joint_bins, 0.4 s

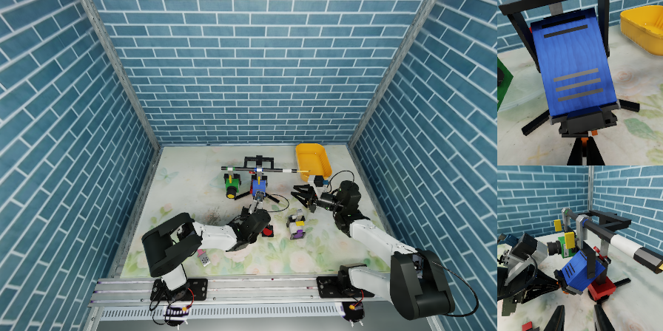R joints 7 67 27 30 -57 -9, 292 -131 210, 44 89 -11, 90 -45 0, 27. L joints -60 97 40 24 -43 -17, 298 13 99, 90 -20 -39, -26 -96 -10, 6. Camera -127 61 877, 64 -2 -77, -2 -100 1

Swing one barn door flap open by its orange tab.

128 128 128 128 128 128 74 138 117 116 135 157 180 6
